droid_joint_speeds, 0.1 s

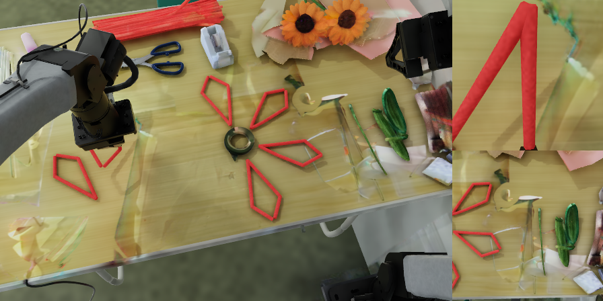R joints -13 78 99 -83 -5 -11, 280 -358 308, 47 -2 -88, 0 -100 1, 92. L joints -28 120 95 -59 1 -30, 376 107 60, 9 -7 -99, 3 -100 7, 2. Camera -4 1 703, 44 -13 -89, -23 -97 3

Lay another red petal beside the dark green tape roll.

[0.00, 0.00, 0.00, 0.00, 0.00, 0.00, 0.00, -0.20, -0.06, 0.03, -0.06, 0.03, 0.14, 1.00]
